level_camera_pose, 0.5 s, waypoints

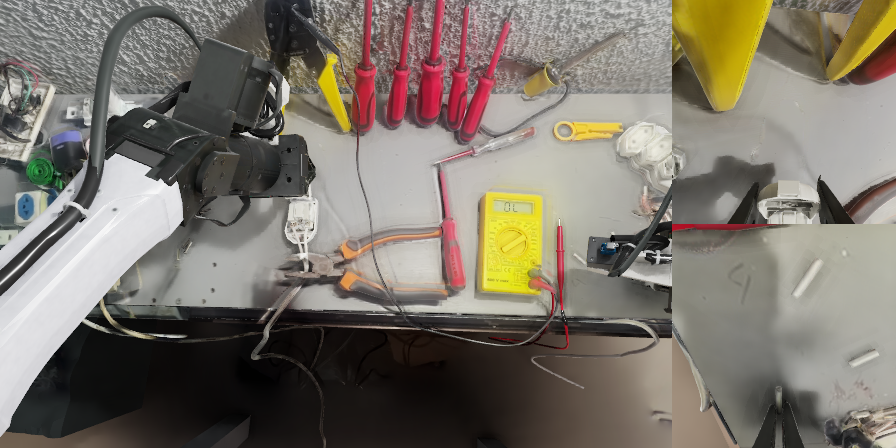R 355 595 55, 0 100 -1, 20 1 98, 3. L -83 563 189, 33 92 23, 95 -32 -8, 38. Camera 609, -5 98 21, 100 5 0
R589649264500600499520501598003 L479641297533592523595468492038

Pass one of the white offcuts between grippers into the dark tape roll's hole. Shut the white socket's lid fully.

R586633265493599509518493598000 L478638294529582549595470493033
